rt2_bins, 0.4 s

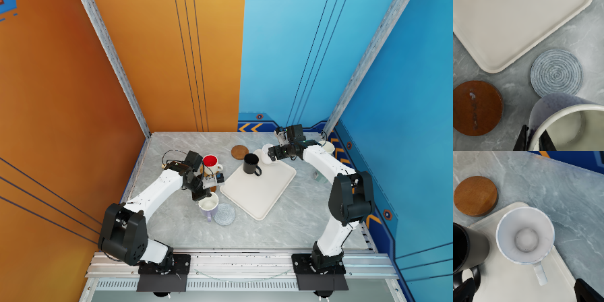R 471 -198 154, 57 21 -79, 33 -94 0, 92. L 251 137 132, 8 -45 -89, -98 -22 2, 11. Camera -129 57 883, 64 0 -77, 0 -100 0

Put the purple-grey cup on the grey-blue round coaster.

0 138 132 86 128 127 129 0 122 93 108 128 128 128 255
